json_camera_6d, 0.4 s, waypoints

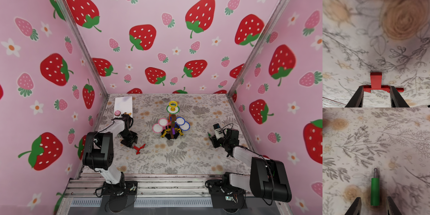R 365 210 922, -20 -7 98, 95 -26 18, 36. L -188 256 890, 23 70 67, 51 -67 54, 39. Camera 886, -1 -63 -78
{"right": {"position": [0.365, 0.210, 0.922], "rotation": [-0.243, -0.963, -0.119, 0.949, -0.261, 0.177], "gripper": 0.036}, "left": {"position": [-0.188, 0.256, 0.890], "rotation": [-0.831, -0.221, 0.510, 0.508, -0.675, 0.535], "gripper": 0.039}}

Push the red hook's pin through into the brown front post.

{"right": {"position": [0.365, 0.210, 0.922], "rotation": [-0.241, -0.963, -0.119, 0.949, -0.260, 0.178], "gripper": 0.036}, "left": {"position": [-0.185, 0.270, 0.903], "rotation": [-0.835, -0.210, 0.509, 0.502, -0.670, 0.547], "gripper": 0.039}}
